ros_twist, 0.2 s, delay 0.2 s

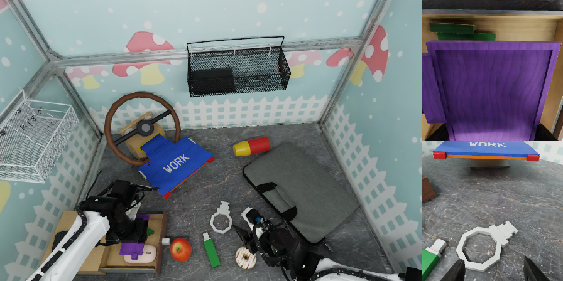R 219 -87 103, 71 61 -34, 65 -76 0, 50. L 189 272 99, 2 0 -100, -5 -100 0, 72. Camera -50 1 861, 64 0 -77, -4 -100 -3

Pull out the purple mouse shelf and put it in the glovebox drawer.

right_twist: {linear: {x: 0.000, y: 0.000, z: 0.000}, angular: {x: 0.00, y: 0.00, z: 0.00}}
right_gripper: {position: 0.050}
left_twist: {linear: {x: -0.021, y: 0.005, z: -0.084}, angular: {x: 0.01, y: 0.10, z: 0.02}}
left_gripper: {position: 0.031}
